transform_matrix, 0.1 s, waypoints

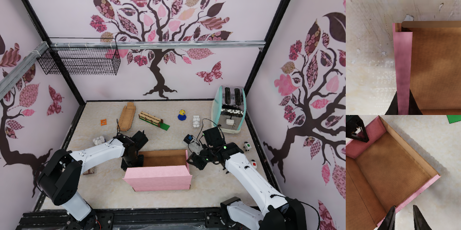R 217 -149 146, 25 55 -80, 78 -61 -17, 26. L 223 119 42, 0 -4 -100, 0 -100 4, 9. Camera -143 -54 879, 65 -2 -76, -3 -100 0
right matrix: 0.576 0.777 0.252 0.217 0.578 -0.606 0.546 -0.149 0.577 -0.169 -0.799 0.146; gripper: 0.026
left matrix: 1.000 0.002 0.000 0.223 0.002 -0.999 -0.038 0.119 0.000 0.038 -0.999 0.042; gripper: 0.009

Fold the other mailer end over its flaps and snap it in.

right matrix: 0.272 0.922 0.277 0.207 0.570 -0.386 0.726 -0.141 0.776 -0.040 -0.630 0.179
left matrix: 1.000 0.004 -0.002 0.222 0.004 -1.000 -0.005 0.124 -0.002 0.005 -1.000 0.041; gripper: 0.000
